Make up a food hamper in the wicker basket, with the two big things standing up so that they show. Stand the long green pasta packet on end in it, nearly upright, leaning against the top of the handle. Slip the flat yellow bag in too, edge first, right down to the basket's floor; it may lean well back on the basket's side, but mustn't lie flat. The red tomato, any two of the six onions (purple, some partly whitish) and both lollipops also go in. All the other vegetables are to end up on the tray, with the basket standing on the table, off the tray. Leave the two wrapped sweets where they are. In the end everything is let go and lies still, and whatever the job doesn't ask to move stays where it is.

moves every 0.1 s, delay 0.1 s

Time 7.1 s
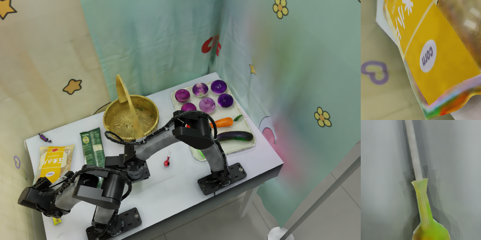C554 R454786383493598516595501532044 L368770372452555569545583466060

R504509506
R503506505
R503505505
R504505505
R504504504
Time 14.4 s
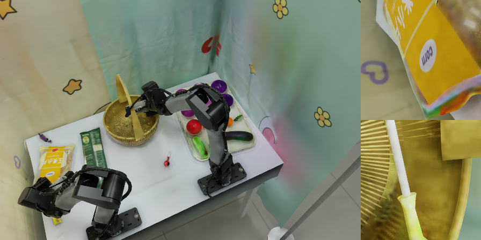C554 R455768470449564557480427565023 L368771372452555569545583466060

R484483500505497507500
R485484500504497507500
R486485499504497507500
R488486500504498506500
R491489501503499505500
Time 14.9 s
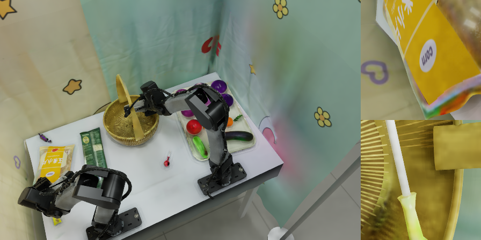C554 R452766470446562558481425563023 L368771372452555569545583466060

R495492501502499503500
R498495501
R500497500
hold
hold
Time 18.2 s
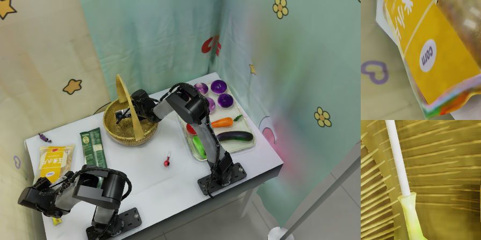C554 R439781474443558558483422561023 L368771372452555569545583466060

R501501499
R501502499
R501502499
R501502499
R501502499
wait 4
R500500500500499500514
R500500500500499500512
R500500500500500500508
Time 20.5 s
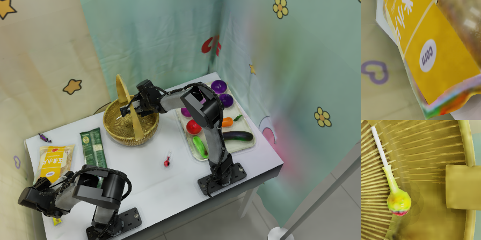C554 R448767468440566546475430567035 L368771372452555569545583466060

R547493472485487494500
R535499472487489494500
R533495469488489494500
R533490464488489494500
R538488460488489494500
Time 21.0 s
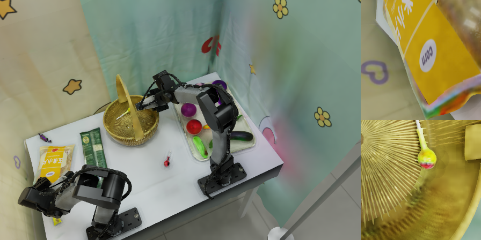C554 R463763463441575530465442574035 L368771372452555569545583466060

R530489467490492495500
R525498461489491495500
R522506454488490494500
R524508450488489493500
R523507448487488494500
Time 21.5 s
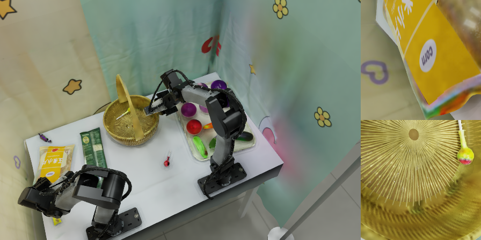C554 R473762452444581518455452576035 L368771372452555569545583466060

R520507447486487494500
R518508449486487494500
R518509447483486494500
R517509444482485494500
R513505452484487495500
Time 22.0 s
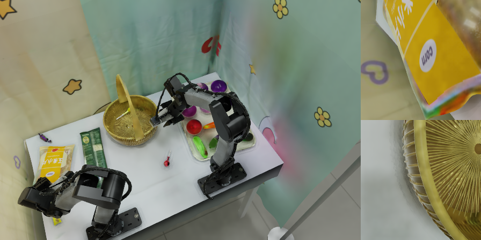C554 R479766438450586500443466575035 L368771372452555569545583466060

R513506449483486495500
R513506448481486495500
R513506452482488495500
R515507453482489495500
R515506456483490495500
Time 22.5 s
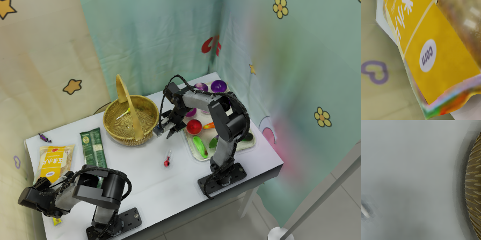C554 R482770424457588480430482569035 L368771372452555569545583466060

R515504457484490496500
R513502461485491496500
R512501466486493497500
R511500469487494497500
R511500471488495497500
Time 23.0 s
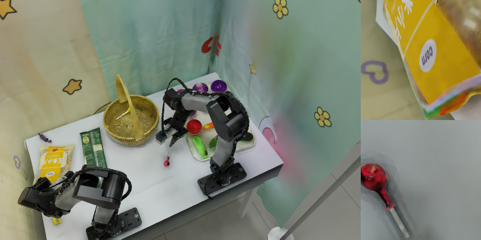C554 R485772417461587469425489565035 L368771372452555569545583466060

R511499472489495497500
R511499473489495498500
R511498474489495498500
R510498475489496498500
R508496478490497498500
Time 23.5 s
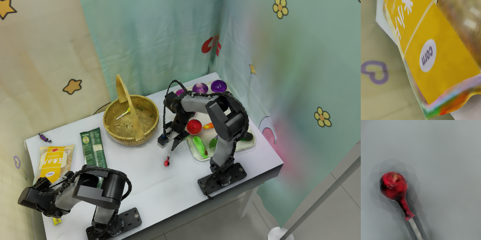C554 R486774413464586464422493562035 L368771372452555569545583466060

R508496480490497498500
R507495481491498498500
R507495482491498498500
R507495483492498498500
R507495483492499498500
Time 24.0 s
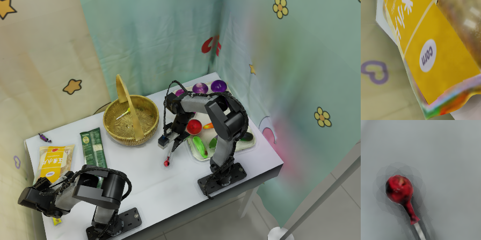C554 R487774412464585462421494561035 L368771372452555569545583466060

R507495485493499498500
R506496488494499498500
R505497491496499498500
R503498495
R501499498
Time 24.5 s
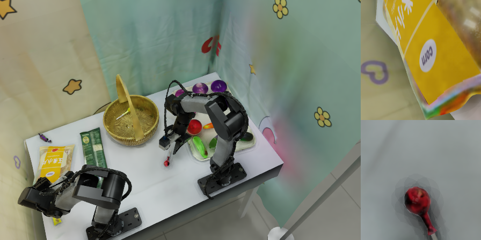C554 R488773408466583456420500560035 L368771372452555569545583466060

hold
hold
R499500502
R499500502
R499500502
R499500502
R499500502
R499500502
R499500502
R499500502
hold
R499500502
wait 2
R492511499502501502508
R486521497503502503508
R487522496503502503505
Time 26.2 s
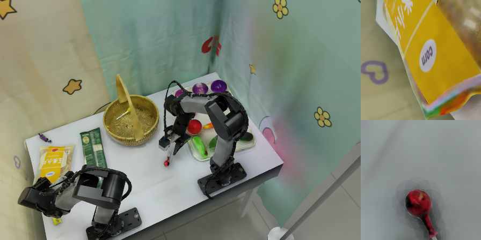C554 R487774407466583456420499560040 L368771372452555569545583466060

R489522494501503502500
R489520495500503501500
R491521492499503500500
R493519492498503500500
R495514495498503500500
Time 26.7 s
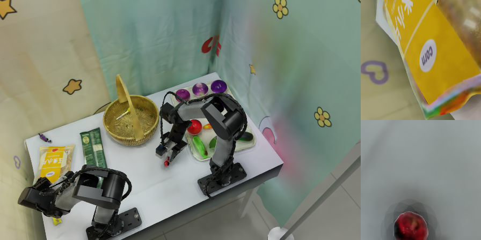C554 R484781404465584459420496559042 L368771372452555569545583466060

R497512495498502499500
R499511493497501499500
R501511491496501498500
R502511490496501498500
R502511490496501498500
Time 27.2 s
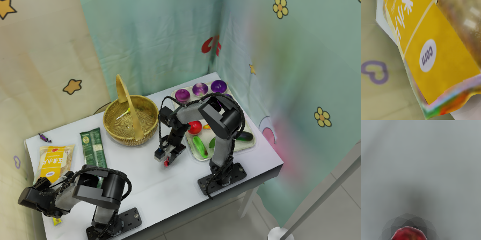C554 R482784402465584459420496560042 L368771372452555569545583466060

R502510490496501498500
R502508493496501498500
R502506495497501498500
R502505496497501499500
R502504496497501499500
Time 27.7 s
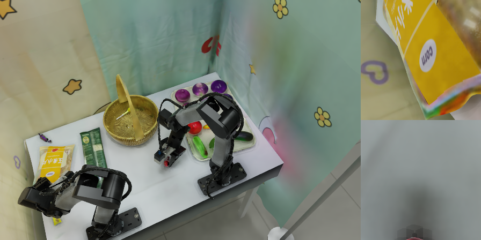C554 R483786401466584458420497560042 L368771372452555569545583466060

R502504496497501499500
R502504496497501499500
R502503497
R501501498
hold
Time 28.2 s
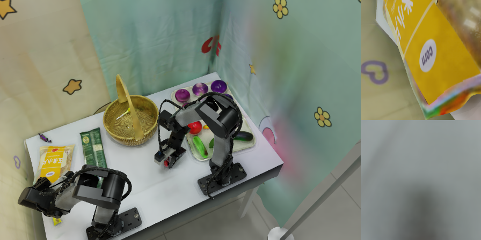C554 R483787400467583456420500560042 L368771372452555569545583466060

hold
hold
R500500500500500500495
R500500501500500500495
R500500501500500500490
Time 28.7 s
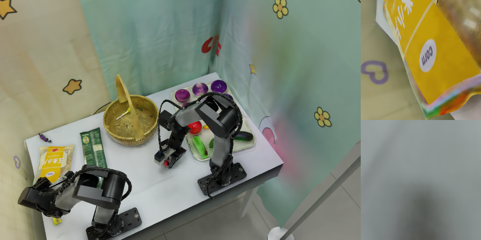C554 R483787399466583456420500560040 L368771372452555569545583466060

R500500500501500500490
R500500500500500500490
R500500501500500500490
R500500501501500500490
R500500500501500500490
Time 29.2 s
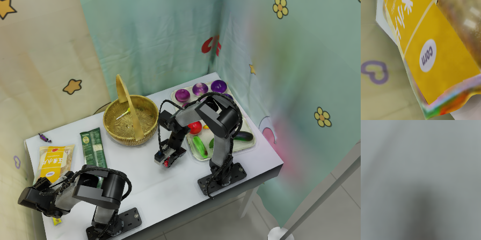C554 R483787399466583456420500560025 L368771372452555569545583466060

R500500500500500500495
R500500501500500500495
R500500501500500500495
R500500500500500500505
R502487502501503501500
R504475505501506501500
R499461519503512505500
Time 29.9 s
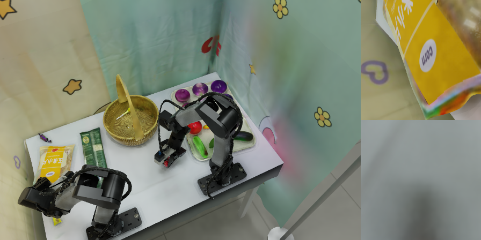C554 R483786400466583456421499561025 L368771372452555569545583466060

R493453534505517508500
R488458541506518509500
R486465540505517509500
R487471537504515508500
R486473539505515509500
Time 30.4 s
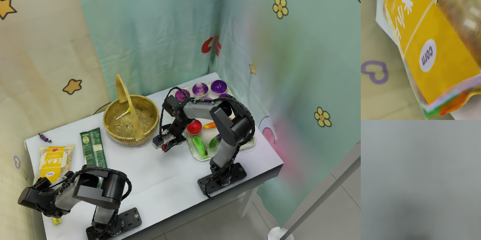C554 R480773412451582471435487575025 L368771372452555569545583466060

R483471544507515511500
R482470546508515511500
R481469548508515512500
R480470549509515512500
R481472549508515512500
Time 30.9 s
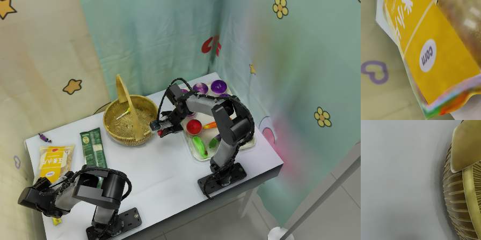C554 R476765427439578486451477584025 L368771372452555569545583466060

R480476550508515511500
R479477553509515512500
R478477555510516512500
R484481543509512509500
R482483545510513509500
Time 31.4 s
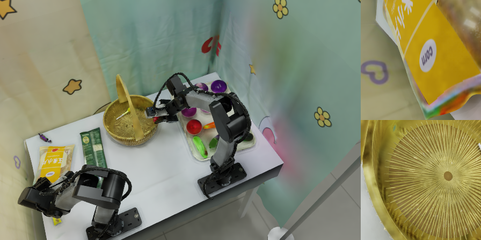C554 R470761441430572501469468590025 L368771372452555569545583466060

R480486549511515509500
R477488556512517509500
R481486546511514508500
R478483541511514508500
R476482536511514508500
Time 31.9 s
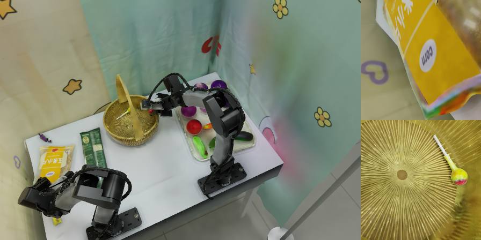C554 R465762454428567516485462591025 L368771372452555569545583466060

R473484534511513508500
R475486531510512507500
R480484529509510507500
R482482524509508506500
R483482518508507506500
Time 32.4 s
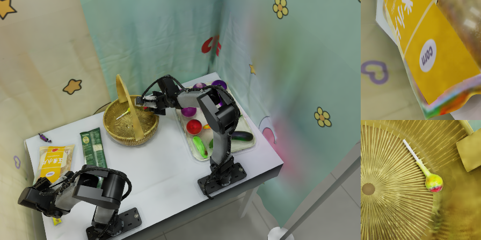C554 R459763460428564526496458591025 L368771372452555569545583466060

R482484514507505505500
R483486512507505505500
R484487512506505504500
R484486512506505504500
R486486512506504504500
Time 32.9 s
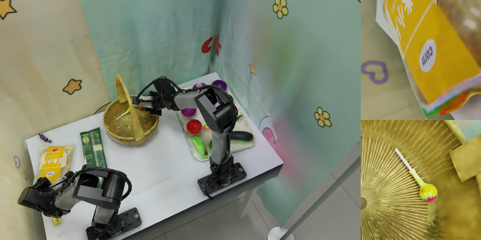C554 R455763460428562529500457590025 L368771372452555569545583466060

R489485513507503504500
R491484514507503504500
R492484514507503504500
R492484513506503504500
R492484513506503504500
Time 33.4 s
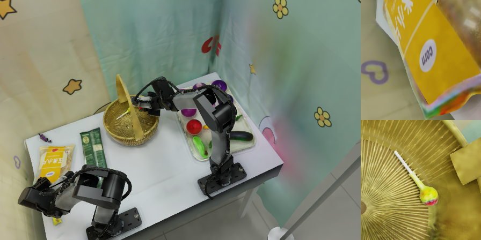C554 R454763460428562531501457590025 L368771372452555569545583466060

R493486511505502504500
R495491507504501502500
R498497503
hold
hold
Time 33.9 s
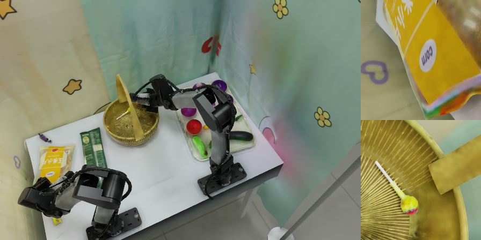C554 R452760463427558535504452588025 L368771372452555569545583466060

hold
hold
R486503500500501501500
R471505501501501501500
R461512502
R461517504
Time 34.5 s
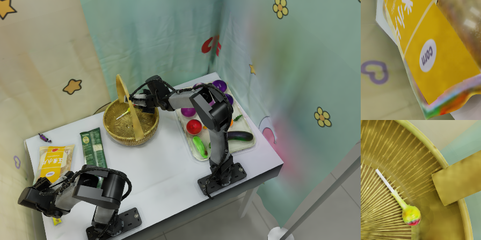C554 R446761463426558535503452587025 L368771372452555569545583466060

R468517507501502502500
R473521510501502502500
R477520511501502502500
R480519511
R485513509
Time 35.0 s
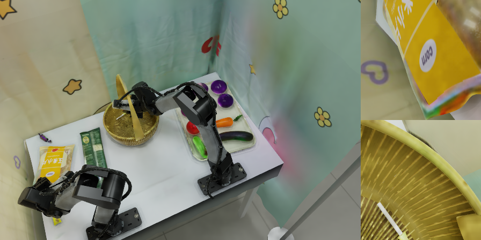C554 R433772465427558535503452588025 L368771372452555569545583466060

R488510507
R491508507
R492509506
R495507504500500501500
R496507502
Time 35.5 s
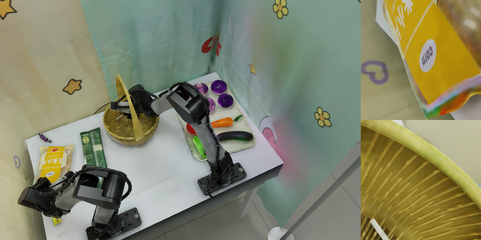C554 R429777467426558536504451587025 L368771372452555569545583466060

R496505502499500500500
R496507502
R496509501
R497511500
R498509499
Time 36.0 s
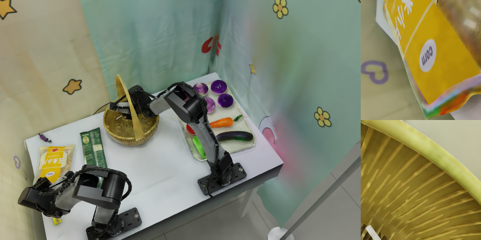C554 R427780468426558535504451587025 L368771372452555569545583466060

R499504500
R500502500
R500502500
R500502500
R500502500
R500502500
R500502499
R500502499
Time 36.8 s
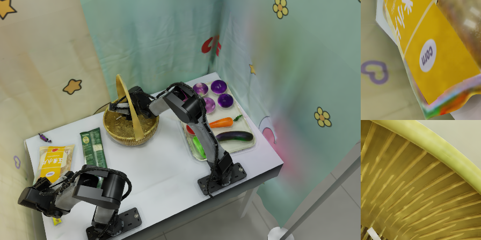C554 R427781468426558535504452587025 L368771372452555569545583466060

R501502499
R501502499
R501502499
R501502499
R501502499
R501502499
R501502499
R501502499
R501502499
R501502499
R501502499
R501502499
R501502499
R501502499
R501502499
R501502499
R501502499
R501502499499500499514
R501502499499500499512
R500502499500500499507
hold
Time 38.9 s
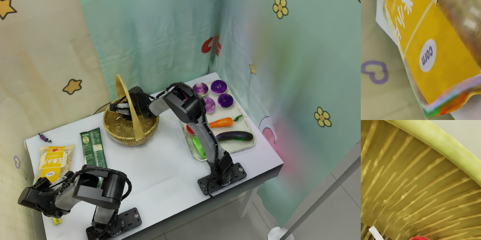C554 R427781468427558535504452588036 L368771372452555569545583466060

R499498500
R500498501
R509493498497503497500
R518487494493506494500
R535474488489510492500
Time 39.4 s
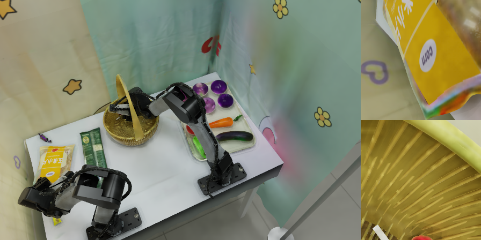C554 R428783467428561534503454589036 L368771372452555569545583466060

R547457484488513493500
R550452486489514494500
R548460487490514495500
R550476490489514493500
R541491493491511493500
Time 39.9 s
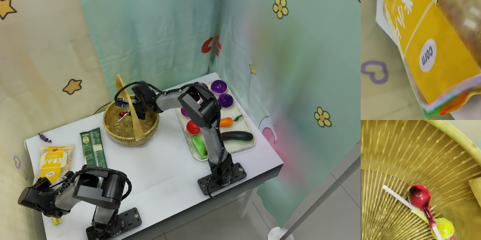C554 R442770460438571534512465593036 L368771372452555568545583466060

R541490492491510494500
R542486491491511495500
R548480489491512495500
R536479493494509497500
R537482491494509496500
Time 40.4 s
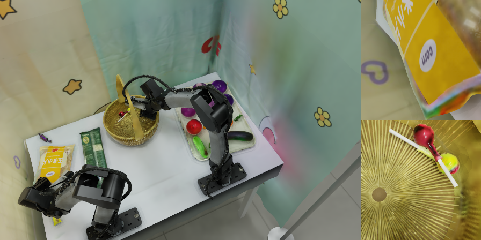C554 R456767456448579532521475595036 L368771372452555568545583466060

R542487489492510495500
R550487487491512494500
R539487491494510496500
R538488490493510495500
R541492488492510494500
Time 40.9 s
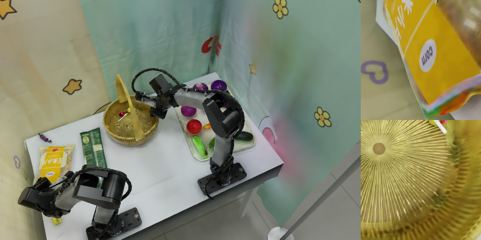C554 R469763453456585530530482594036 L368771372452555568545583466060

R548492487491511493500
R552491486490512493500
R552493485490513493500
R549496484490512493500
R549498483489512492500
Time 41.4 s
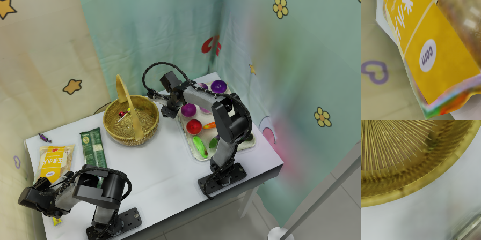C554 R485761450467591526542489590036 L368771372452555568545583466060

R550498482489512492500
R548498483489511493500
R545497483490510493500
R540497483491509494500
R535497484493507494500
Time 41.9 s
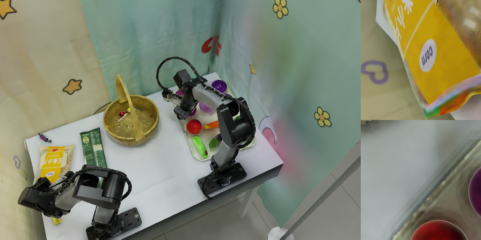C554 R501761446478596518555496584036 L368771372452555568545583466060

R530496486494506495500
R526496488495504496500
R522496490496504497500
R519495492498503498500
R517495493499502498500
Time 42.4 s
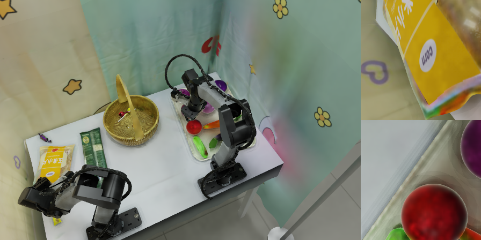C554 R510762444484598513562500579036 L368771372452555568545583466060

R516495494499502498500
R516495494499502498500
R515495494499502498500
R513495494
R510495494
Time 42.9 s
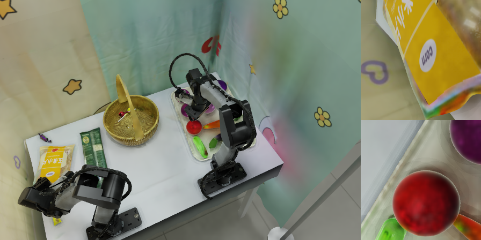C554 R514762444486598512565500576036 L368771372452555568545583466060

R507495494
R506495494
R506495494
R505496495
R504498497
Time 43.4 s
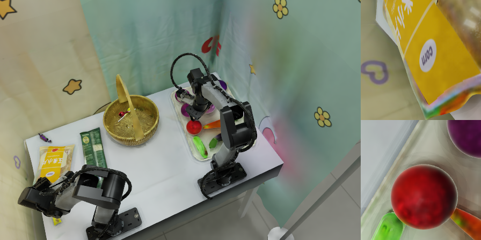C554 R515761443487598512565499576036 L368771372452555568545583466060

R502500498
hold
hold
hold
hold
R498508504501500501540
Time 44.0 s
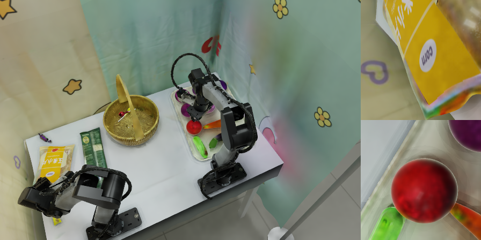C554 R516760442487598512565499576036 L368771372452555568545583466060

R496515508502500501540
R494522510502500501532
R493523513503500501512
R491528513503500501506
R491529514503501501500
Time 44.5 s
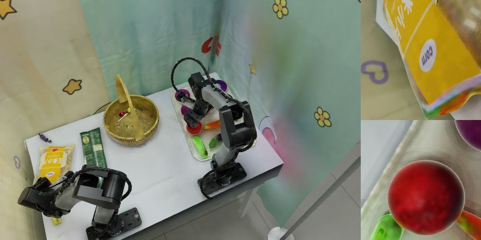C554 R516767442488599511565500576086 L368771372452555568545583466060

R492522513503501501500
R491519512504501502500
R491516511504501502500
R491517509
R492515508
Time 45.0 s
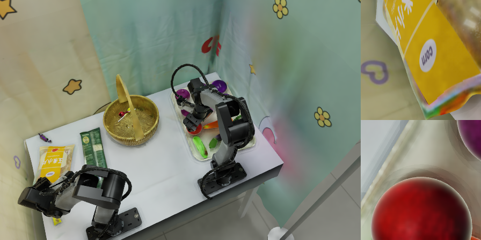C554 R516775444488598512565499576086 L368771372452555568545583466060

R493513506501500501500
R493511505500500500500
R494511503
R494512501499500500500
R495511501
